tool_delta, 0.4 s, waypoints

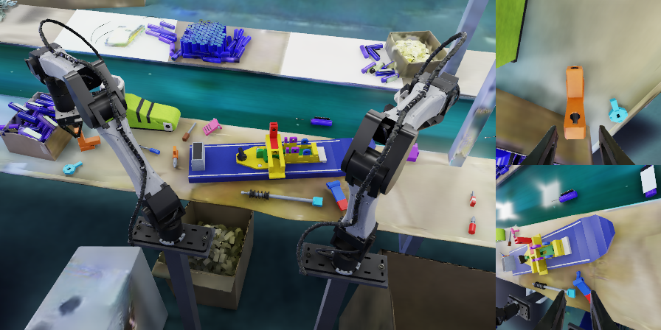R 334 781 811, -35 81 48, 86 48 -18, 29. L -502 888 939, 1 100 -2, 32 -2 -95, 46. Camera 970, 0 74 67, 100 0 0

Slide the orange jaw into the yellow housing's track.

R500500500500500500499 L502498531502501499501
